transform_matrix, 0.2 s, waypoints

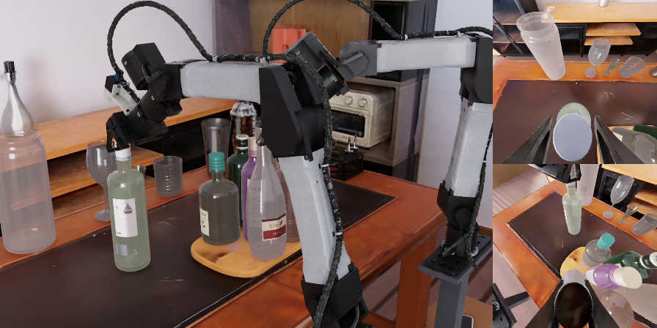R 325 50 275, 54 51 -67, 66 -75 -3, 28. L 528 248 268, 76 2 -65, 3 -100 0, 56. Camera -349 820 594, 64 -69 -34, -73 -68 -1
right matrix: 0.516 0.664 0.541 0.325 0.429 -0.748 0.508 0.050 0.742 -0.030 -0.670 0.275; gripper: 0.028
left matrix: 0.647 0.029 0.762 0.528 0.018 -1.000 0.022 0.248 0.762 -0.001 -0.647 0.268; gripper: 0.056

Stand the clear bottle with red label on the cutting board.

right matrix: 0.505 0.665 0.551 0.325 0.420 -0.747 0.516 0.049 0.754 -0.029 -0.656 0.271; gripper: 0.054
left matrix: 0.651 0.026 0.759 0.529 0.017 -1.000 0.019 0.249 0.759 0.001 -0.651 0.265; gripper: 0.014
